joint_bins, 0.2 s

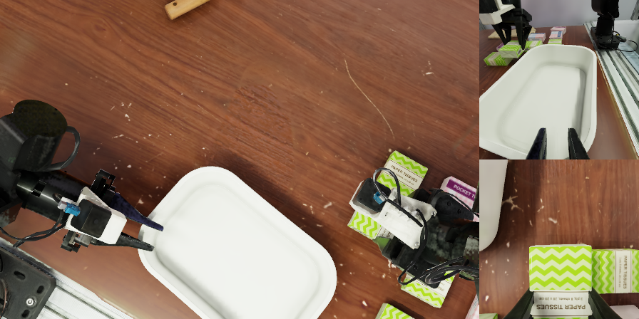R joints 15 101 62 -40 -23 -71, 311 -147 54, 5 42 -90, 100 -3 4, 42. L joints -12 64 6 11 66 49, 146 118 78, 8 -95 -31, -100 -7 -6, 20. Camera 161 -7 774, 18 10 -98, 49 -87 0

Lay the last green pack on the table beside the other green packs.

128 132 124 133 127 128 89 128 130 129 128 128 129 53
